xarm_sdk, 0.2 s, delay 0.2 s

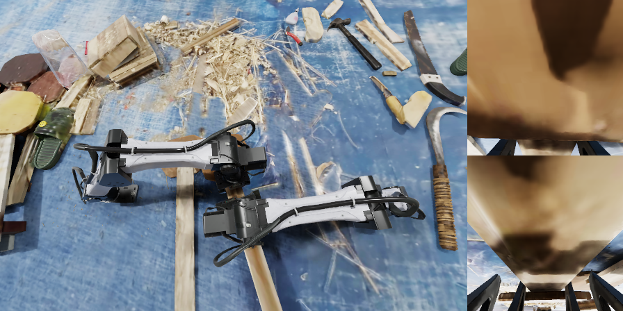R -18 6 77, 35 13 -93, -35 94 0, 91. L 30 24 65, -22 -5 -97, 35 -94 -3, 58. Camera -82 -3 712, 33 5 -94, 4 -100 -3
right.set_servo_cartesian([-17.7, 5.9, 77.2, -179.9, 21.8, -159.4])
right.set_gripper_position(844)
left.set_servo_cartesian([29.8, 24.4, 64.6, -178.4, 13.0, 20.6])
left.set_gripper_position(538)

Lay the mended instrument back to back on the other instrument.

right.set_servo_cartesian([-41.1, -13.6, 116.5, -179.9, 20.5, -159.5])
right.set_gripper_position(847)
left.set_servo_cartesian([30.8, 21.0, 76.5, -178.8, 13.2, 20.5])
left.set_gripper_position(160)
